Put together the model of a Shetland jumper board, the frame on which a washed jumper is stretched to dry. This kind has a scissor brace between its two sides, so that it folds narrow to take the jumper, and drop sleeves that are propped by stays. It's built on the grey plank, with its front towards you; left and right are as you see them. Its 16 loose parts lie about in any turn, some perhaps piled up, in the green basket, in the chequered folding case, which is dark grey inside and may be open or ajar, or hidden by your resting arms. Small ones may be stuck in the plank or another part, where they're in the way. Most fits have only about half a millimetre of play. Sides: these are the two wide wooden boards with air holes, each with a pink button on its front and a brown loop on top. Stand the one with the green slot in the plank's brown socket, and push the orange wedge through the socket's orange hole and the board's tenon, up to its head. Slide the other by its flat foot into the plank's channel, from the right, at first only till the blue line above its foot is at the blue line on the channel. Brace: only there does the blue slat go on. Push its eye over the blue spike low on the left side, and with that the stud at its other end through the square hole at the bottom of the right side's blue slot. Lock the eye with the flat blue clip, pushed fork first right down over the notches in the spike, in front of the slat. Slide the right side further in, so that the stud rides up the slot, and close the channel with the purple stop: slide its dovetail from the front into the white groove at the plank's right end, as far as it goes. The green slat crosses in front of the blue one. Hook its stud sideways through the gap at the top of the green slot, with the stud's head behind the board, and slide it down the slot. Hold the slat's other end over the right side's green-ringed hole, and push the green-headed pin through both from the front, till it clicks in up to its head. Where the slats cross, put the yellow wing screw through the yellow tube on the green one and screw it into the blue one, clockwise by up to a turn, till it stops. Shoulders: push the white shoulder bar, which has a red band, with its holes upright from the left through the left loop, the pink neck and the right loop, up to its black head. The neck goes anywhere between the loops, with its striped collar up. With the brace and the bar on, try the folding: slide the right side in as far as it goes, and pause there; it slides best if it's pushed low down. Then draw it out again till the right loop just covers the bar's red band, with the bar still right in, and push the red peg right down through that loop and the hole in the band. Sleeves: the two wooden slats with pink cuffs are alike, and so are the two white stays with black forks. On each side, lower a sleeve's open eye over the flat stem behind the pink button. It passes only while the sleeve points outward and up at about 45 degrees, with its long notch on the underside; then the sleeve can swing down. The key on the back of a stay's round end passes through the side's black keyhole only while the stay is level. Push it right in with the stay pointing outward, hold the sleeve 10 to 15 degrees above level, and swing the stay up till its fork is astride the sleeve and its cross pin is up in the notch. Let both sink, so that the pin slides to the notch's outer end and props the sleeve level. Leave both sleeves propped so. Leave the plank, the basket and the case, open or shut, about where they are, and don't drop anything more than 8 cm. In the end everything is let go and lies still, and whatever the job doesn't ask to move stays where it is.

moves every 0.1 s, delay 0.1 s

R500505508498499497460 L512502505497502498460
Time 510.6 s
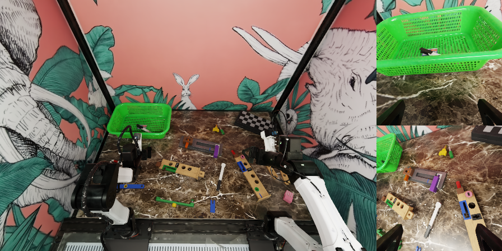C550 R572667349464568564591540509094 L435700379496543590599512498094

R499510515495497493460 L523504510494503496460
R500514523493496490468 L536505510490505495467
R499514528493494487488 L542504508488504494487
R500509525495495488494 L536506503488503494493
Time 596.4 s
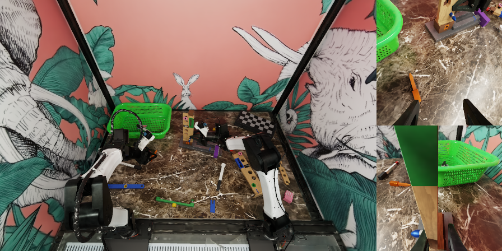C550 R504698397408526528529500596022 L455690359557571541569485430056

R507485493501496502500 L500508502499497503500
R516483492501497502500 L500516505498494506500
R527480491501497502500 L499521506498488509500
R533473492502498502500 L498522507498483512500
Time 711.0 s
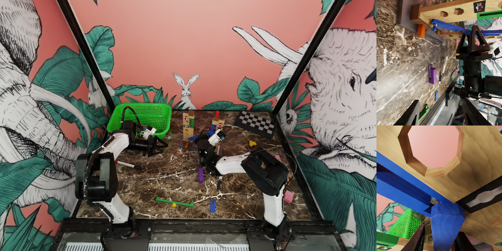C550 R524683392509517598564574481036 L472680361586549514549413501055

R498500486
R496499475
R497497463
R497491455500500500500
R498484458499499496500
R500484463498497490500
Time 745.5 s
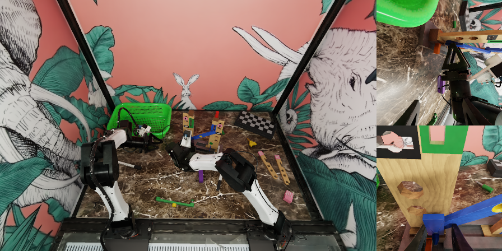C550 R504699391528528592596499471031 L464688372586548519548412502055

R489471461503500504500
R502471460501500506500
R517475464498501508500
R535481473495502510469
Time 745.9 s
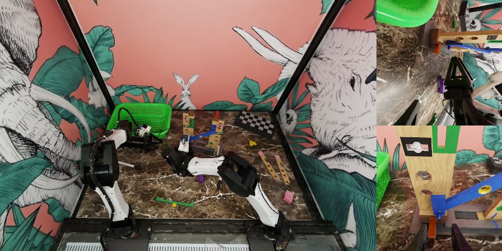C550 R501696381525530592596501474031 L464688372586548519548412502055

R541485480494502512469
R536490485494501512488
R536495490493500513500
R536499491492499513500
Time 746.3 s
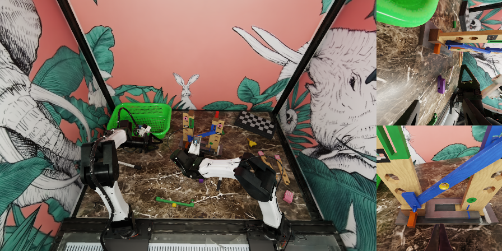C550 R513693374524537590596507471000 L464688372586548519548412502055

R539501489491498514500
R525496493494498513500
R523497496495497514500
R524501498495496514500
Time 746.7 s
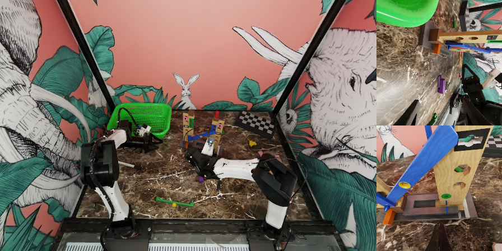C550 R527694371521548585595512470000 L464688372586548519548412502055

R529505497494495513500
R531505502494494512500
R524503505495493512500
R518503505496492510500
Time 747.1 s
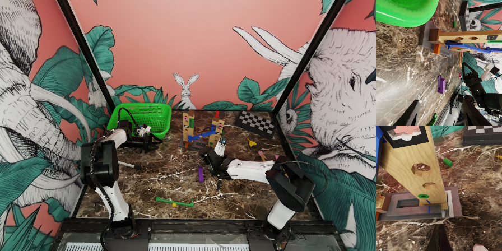C550 R539698370516557581593519469000 L464688372586548519548412502055

R511504508498492508500
R504503509499491507500
R501502510500492506500
R500500510501493505500
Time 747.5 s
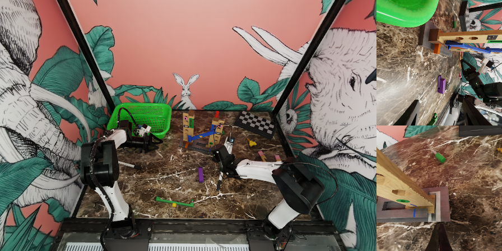C550 R547702372509562578593523471000 L464688372586548519548412502055

R498498507502494504500
R496499507502495503500
R496500507502496502500
R496501508502497501500
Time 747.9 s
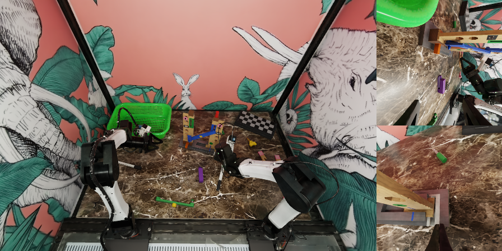C550 R548703374504562578593526474000 L464688372586548519548412502055

R498504509
R498505508
R497502507
R496498506502498502500
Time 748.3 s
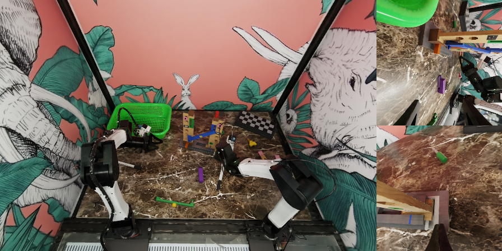C550 R548705376504563578593526475000 L464688372586548519548412502055

R495496504502498502500
R496496504
R496497503
R496497503
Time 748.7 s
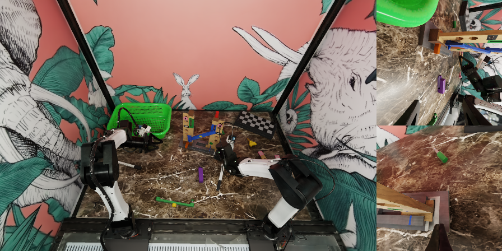C550 R548705376503563578593527475000 L464688372586548519548412502055

R497497503
R498498502
R499499501
hold
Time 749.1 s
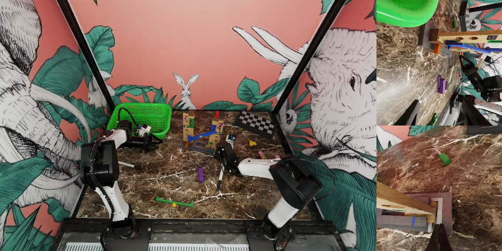C550 R547704377501561579593528477000 L464688372586548519548412502055

hold
hold
R500505507
R500510513
R499513519
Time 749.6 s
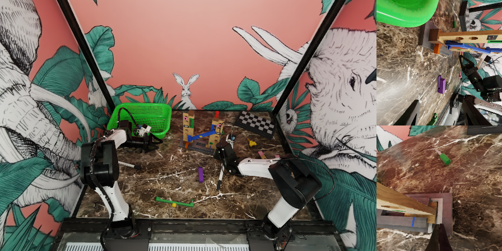C550 R547706377502562579593527476000 L464688372586548519548412502055

R497510520
R495502517
R495499514503499501500
R495499513503499501500
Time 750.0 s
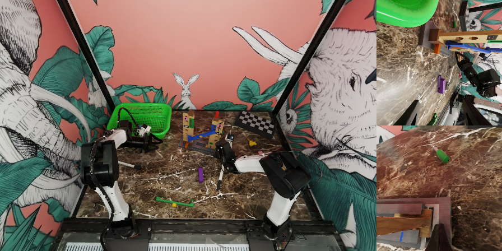C550 R548711382503563578593526476000 L464688372586548519548412502055

R494499510
R493498507
R492496505
R491495504
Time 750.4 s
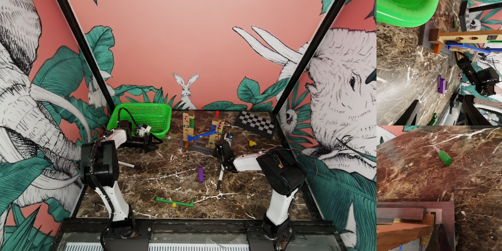C550 R547712384502562578593527476000 L464688372586548519548412502055

R490496504
R489497503
R489497502
R490498501
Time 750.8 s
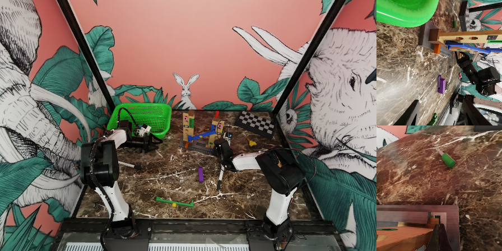C550 R546711386502561579593527477000 L464688372586548519548412502055

R491499500
R492499500
R493498499
R493498499
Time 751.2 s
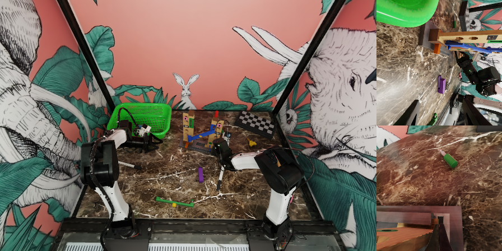C550 R545711386502561579594527477000 L464688372586548519548412502055

R493498499
R493498499
R494499499
R497500499
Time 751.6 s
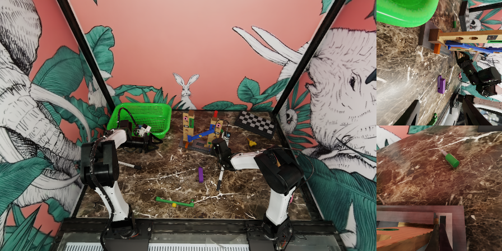C550 R544711386502561579593527477000 L464688372586548519548412502055

hold
hold
hold
R499501500
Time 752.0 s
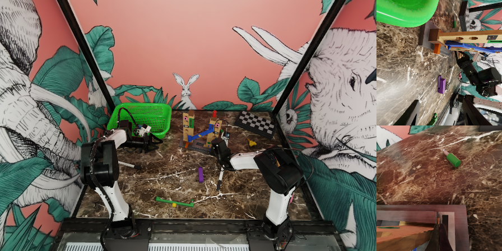C550 R543711386502561579593527477000 L464688372586548519548412502055

R496500501
R495500501
R494500501
R495500501
R495500501
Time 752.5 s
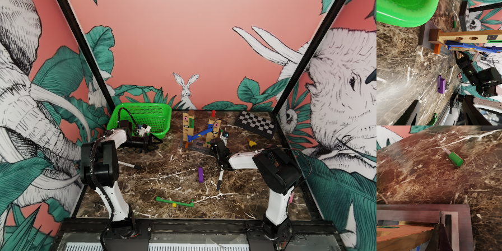C550 R542711386502561579593527477000 L464688372586548519548412502055

R497500501
R498499501
hold
hold
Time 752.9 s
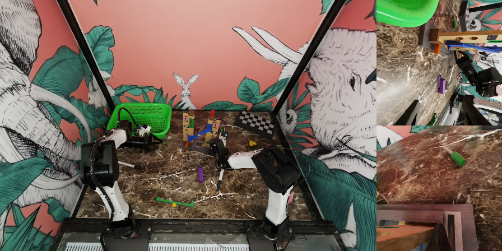C550 R541711387502561579593527477000 L464688372586548519548412502055

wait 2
R502498498
R505497495
R505495492
R504493489
R504487483
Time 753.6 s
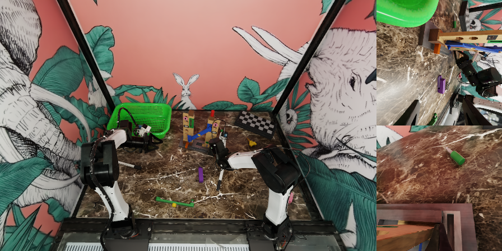C550 R541711386502562579593527476000 L464688372586548519548412502055

R504480480
R504473473
R505471467
R501476460501502498500
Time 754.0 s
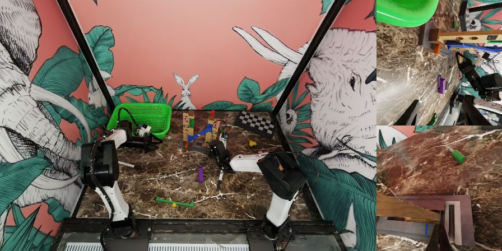C550 R539706380500561579594528478000 L464688372586548519548412502055

R498481457501502496500
R500490465500503495500
R499497465500503494540
R498500465501504494540
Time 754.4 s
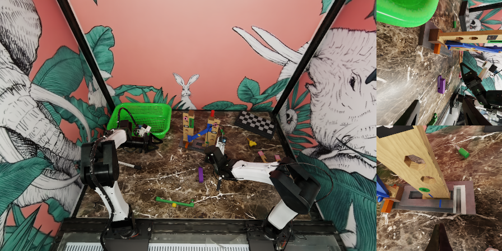C550 R534700369499560580594527481007 L464688372586548519548412502055

R493500461502503493536
R492502460502502493511
R494504462502503493506
R494506464501504493500
